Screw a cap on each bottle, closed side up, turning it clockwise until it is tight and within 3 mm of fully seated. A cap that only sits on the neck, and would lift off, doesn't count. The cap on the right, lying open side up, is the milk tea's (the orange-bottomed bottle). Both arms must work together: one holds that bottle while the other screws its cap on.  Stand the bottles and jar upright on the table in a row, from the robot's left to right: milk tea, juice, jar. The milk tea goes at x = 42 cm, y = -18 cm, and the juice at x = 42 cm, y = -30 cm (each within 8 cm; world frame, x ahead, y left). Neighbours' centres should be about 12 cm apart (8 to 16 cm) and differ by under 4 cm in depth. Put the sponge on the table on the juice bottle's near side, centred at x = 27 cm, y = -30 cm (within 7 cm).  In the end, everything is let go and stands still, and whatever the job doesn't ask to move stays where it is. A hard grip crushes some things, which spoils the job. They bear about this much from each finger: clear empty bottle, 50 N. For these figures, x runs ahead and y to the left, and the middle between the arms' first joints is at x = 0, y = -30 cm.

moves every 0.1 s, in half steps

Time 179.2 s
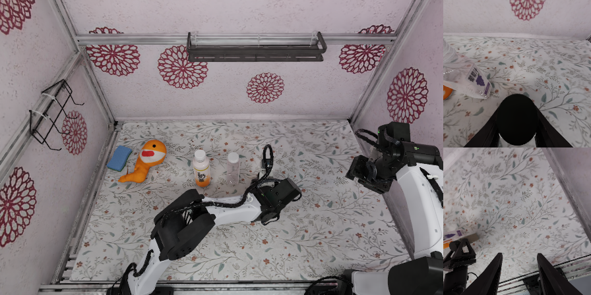C551 R604664351502594535587515454052 L541696373501553585600498500041

L511502575503492509490
L506506571503494511490
L496502549501496511490
L494504538501498509490
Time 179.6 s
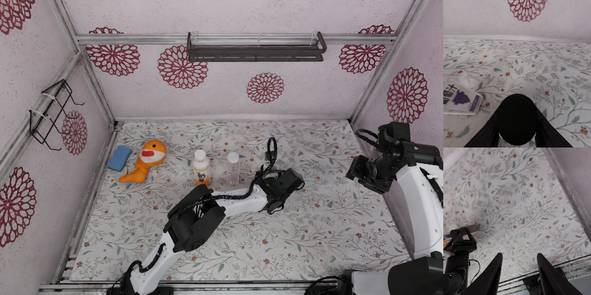C551 R604664351502594535587515454052 L545699383498553585600499502041

L496504532501498509490
L497504535502498507490
L496504537501498504490
L492500531
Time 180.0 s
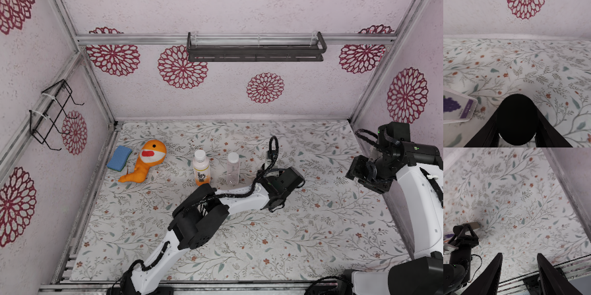C551 R604664351502594535587515454052 L546702386498553585600501502041

L489498528
L490498524
L489500522
L491504522
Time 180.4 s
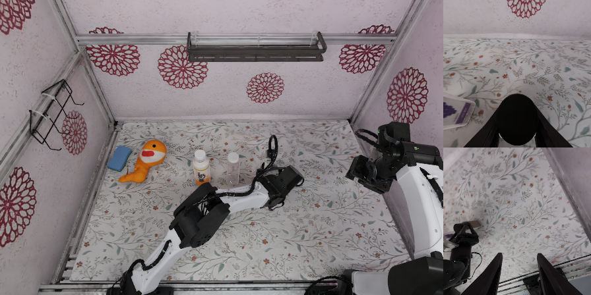C551 R604664351502594535587515454052 L546702388498553585600500502041

L489506522
L487506519
L486506516500498506490
L487506515500498506490
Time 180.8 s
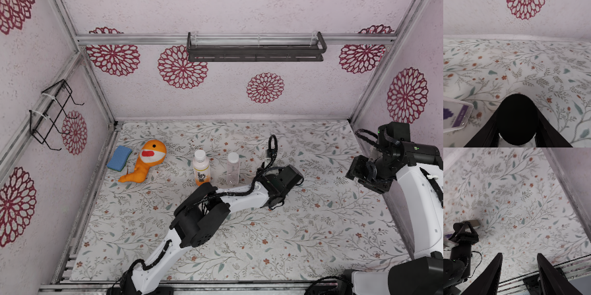C551 R604664351502594535587515454052 L547702388499552585600500502041

L487506515500498506490
L485506514500498506490
L485506512500498506490
L485506512500496506490
L483506513500496506490
L484506511500496506490
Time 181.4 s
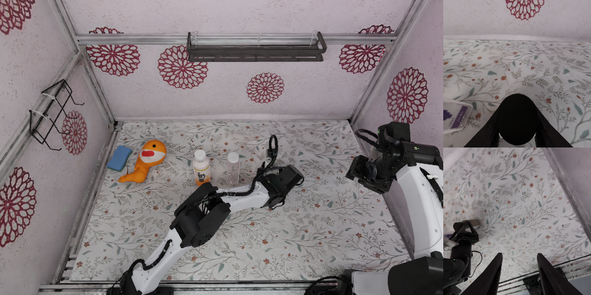C551 R604664351502594535587515454052 L547702389499552586600500502041

L484506511500496506490
L484506511500496506490
L484506511500496506490
L484506511500496506490
L484506511500496506490
L482506511498498506490
L483506507498498506490
